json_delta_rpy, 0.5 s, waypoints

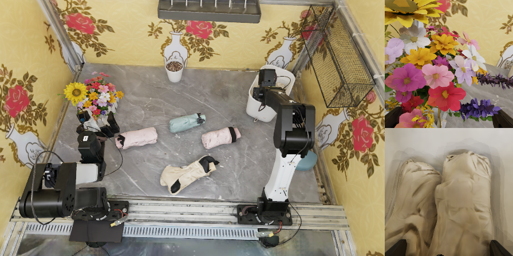R 505 -374 83, 55 -41 -73, -32 -91 27, 81. L 322 341 144, 98 17 -11, 19 -96 20, 91. Camera -191 -14 927, 52 -1 -85, 2 -100 3

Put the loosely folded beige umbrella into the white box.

{"right": {"position": {"x": -25.6, "y": 22.5, "z": 148.5}, "rotation": {"roll": 2.1, "pitch": 11.7, "yaw": 35.3}, "grip": 0.90}, "left": {"position": {"x": 0.0, "y": 0.1, "z": 0.1}}}
